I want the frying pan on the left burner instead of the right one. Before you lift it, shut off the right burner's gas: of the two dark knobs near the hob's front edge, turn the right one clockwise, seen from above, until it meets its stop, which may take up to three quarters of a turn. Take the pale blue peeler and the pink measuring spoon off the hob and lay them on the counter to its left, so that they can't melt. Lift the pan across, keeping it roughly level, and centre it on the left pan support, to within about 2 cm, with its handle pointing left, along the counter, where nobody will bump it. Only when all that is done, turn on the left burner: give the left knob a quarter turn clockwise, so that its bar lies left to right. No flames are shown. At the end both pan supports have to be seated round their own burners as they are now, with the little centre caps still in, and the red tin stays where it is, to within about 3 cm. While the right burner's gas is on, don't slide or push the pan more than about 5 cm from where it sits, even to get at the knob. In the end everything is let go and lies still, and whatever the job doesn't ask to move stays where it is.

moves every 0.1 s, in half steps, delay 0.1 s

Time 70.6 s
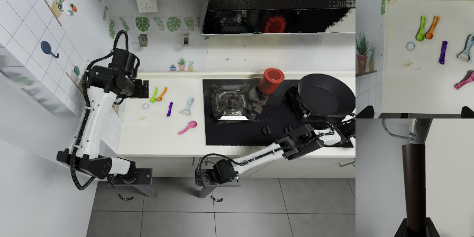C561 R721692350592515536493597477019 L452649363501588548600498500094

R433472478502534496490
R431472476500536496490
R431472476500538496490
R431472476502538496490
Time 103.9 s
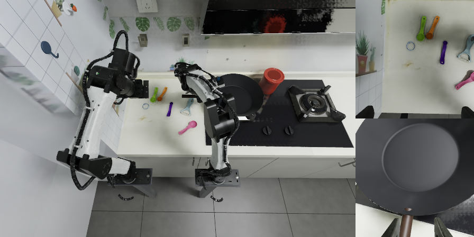C561 R541683385564572525521514403038 L452649363501588548600498500094

R571486478480468505500
R570502476476466505500
R574502475478468507500
R576494473482468507500
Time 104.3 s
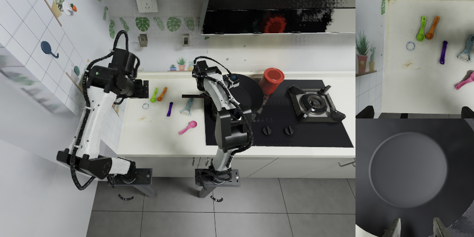C561 R553682379557579523533504406037 L452649363501588548600498500094

R576490473484466507500
R572492474486466507500
R574494475486466507500
R574496475485464509500
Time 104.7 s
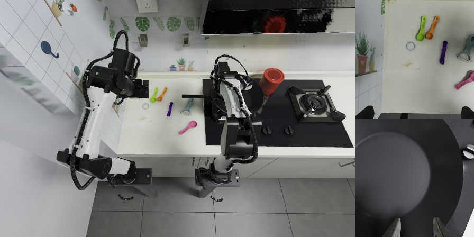C561 R564683374550585520543496410037 L452649363501588548600498500094

R570496474486464507500
R572496474488462507500
R572496472487460509500
R570494474490462507500
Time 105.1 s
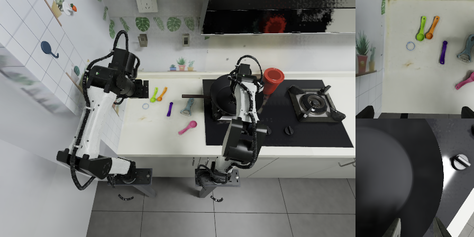C561 R578685367539591516557490418037 L452649363501588548600498500094

R572494474490462507500
R572492476492460507500
R573492479492462507500
R575496479489460509500
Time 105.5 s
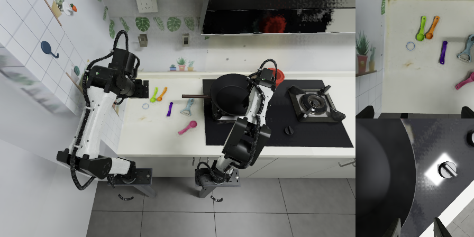C561 R589686361530594514569489428037 L452649363501588548600498500094

R574506477485456513500
R563510478487460513500
R560520476487456513500
R558528476487452515500
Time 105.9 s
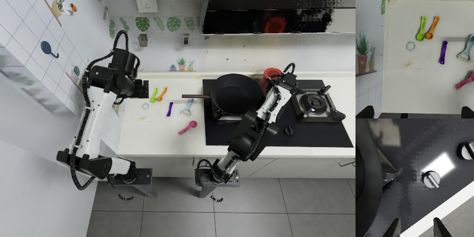C561 R601687357523596512578489439037 L452649363501588548600498500094

R545522483491462513500
R543536485491460515500
R537548484491456517500
R531538488495464514500
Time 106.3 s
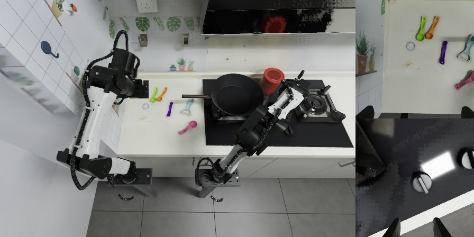C561 R609693354512599509590493457037 L452649363501588548600498500094

R523548489495466514500
R514544497497468512500
R514548499499470512500
R516542499499476510500
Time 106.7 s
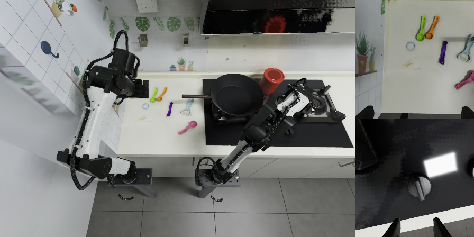C561 R612701352503600507596499471037 L452649363501588548600498500094

R516536501502484506500
R516530505504488502500
R514528507506492500500
R512528503504494500500
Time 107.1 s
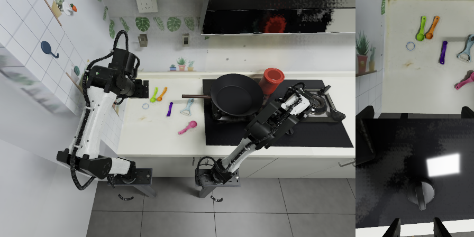C561 R612707351497600505598504482037 L452649363501588548600498500094

R508530498
R506532498
R506534496500498504500
R506534498
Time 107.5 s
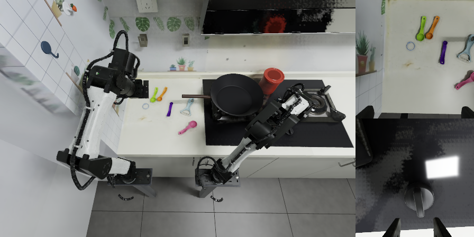C561 R613709352497600506599503485037 L452649363501588548600498500094

R504528496
R504520496
R504514496
R504514496
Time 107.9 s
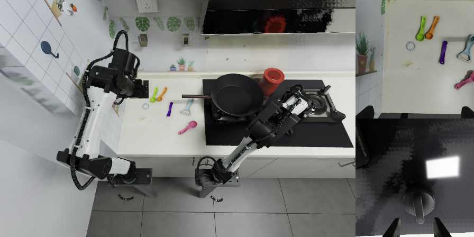C561 R613712352497600505599504486037 L452649363501588548600498500094

R504514496
R504514496
R504514494
R502514494
R502512494
R500510496
R500510496
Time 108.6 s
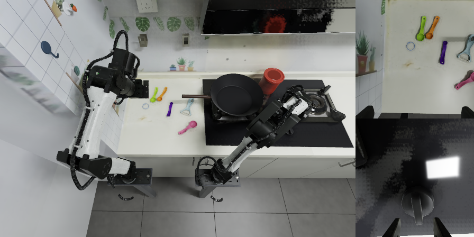C561 R613712352497600506599504486037 L452649363501588548600498500094

R502510496
R502508496
R500508496
R502508496
R502508496
R502508496
R500508496
R500508496
R500508498
R500508498
R500508498
R500508498
R500508498
R500506498
R500508496
R502510496
R502518498500500502495
R500522498500500502495
R500526500500500502494
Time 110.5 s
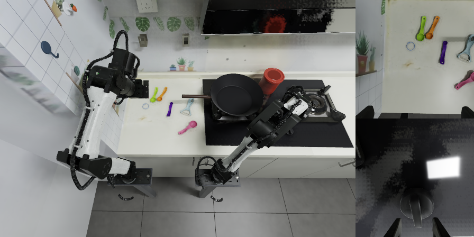C561 R614714352496600506599505485034 L452649363501588548600498500094

R500518500500500500494
R502516502502500500494
R502514500502500500495
R502512500502500500494
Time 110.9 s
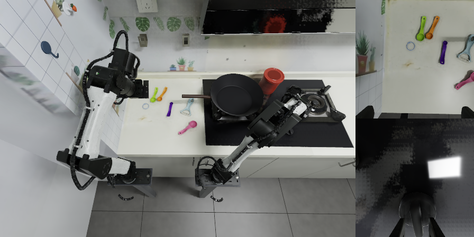C561 R613716352495600506599505486026 L452649363501588548600498500094

R500510500500500500494
R500506500500500500494
R500504500500500500494
R500504498500500500494
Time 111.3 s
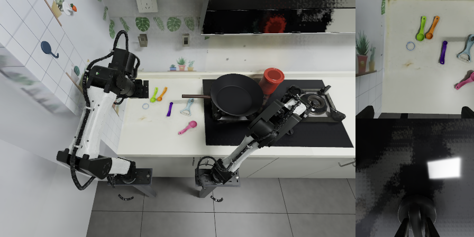C561 R614717352496600506599505486017 L452649363501588548600498500094

R500504498500500500494
R500504498500500500495
R500504498500502500495
R500504498500502500495
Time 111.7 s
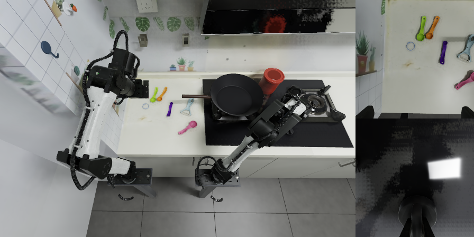C561 R613717352495600506599506486011 L452649363501588548600498500094

R500504498498502500495
R500504498498502500495
R500498498498518502507
R500494498498534502500
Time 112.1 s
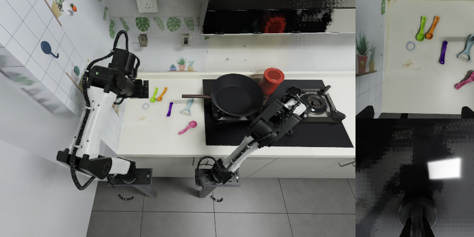C561 R613717352495600506599506486011 L452649363501588548600498500094

R500494498498570504500
R500494498496600508500
R500494498496620508500
R500494498495632510500
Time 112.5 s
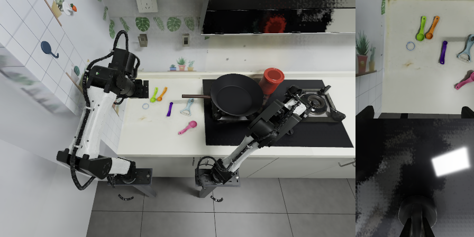C561 R613717352495600506590507458011 L452649363501588548600498500094

R500496498495636510500
R500494498493640510500
R500494498493640510500
R500496498493642510500
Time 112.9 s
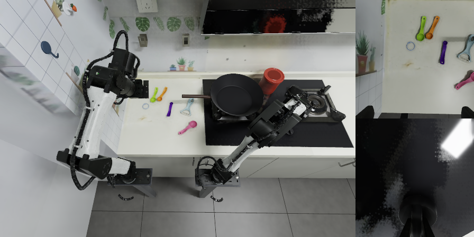C561 R613717352495600507549508413011 L452649363501588548600498500094

R500496498496604508500
R500496498498568504500
R500496498498538502500
R500496498498522502500
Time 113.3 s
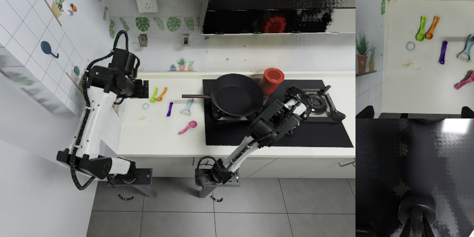C561 R613717352495600507505507400011 L452649363501588548600498500094

R500496498498514500500
R500496498498510500500
R500496498498508500500
R500496498500506500500
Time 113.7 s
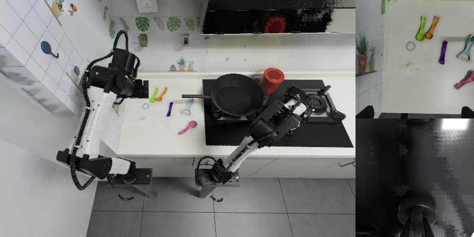C561 R613717352495600507500507400011 L452649363501588548600498500094

R500496498500506500500
R500496498498506500500
R500496498498506500500
R500496498498506500500
R500496498500506500500
R500496498500506500500
R500496498
R500496498
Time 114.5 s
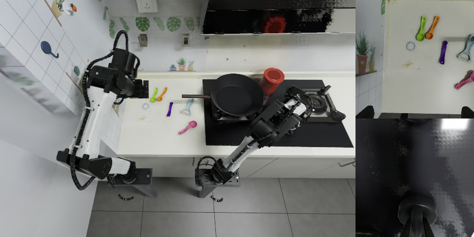C561 R613717352495600507499506400011 L452649363501588548600498500094

R500496498
R500496498
R500496498
R500496500
